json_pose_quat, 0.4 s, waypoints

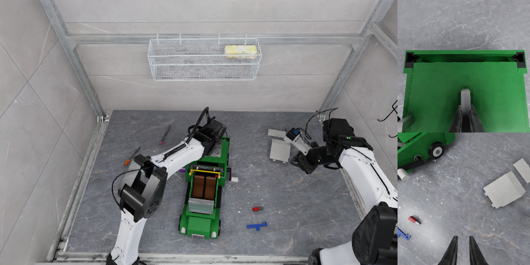R 339 -276 183, 38 35 -85, 68 -73 0, 16. L 449 25 108, 55 -7 -83, -13 -99 0, 10. Camera -111 65 899, 63 0 -78, 0 -100 0
{"right": {"position": [0.339, -0.276, 0.183], "rotation": [0.097, -0.896, -0.354, -0.252], "gripper": 0.016}, "left": {"position": [0.449, 0.025, 0.108], "rotation": [0.020, 0.954, -0.060, 0.292], "gripper": 0.010}}

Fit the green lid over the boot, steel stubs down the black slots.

{"right": {"gripper": 0.015}, "left": {"position": [0.429, 0.029, 0.102], "rotation": [0.013, 0.962, -0.072, 0.262], "gripper": 0.000}}
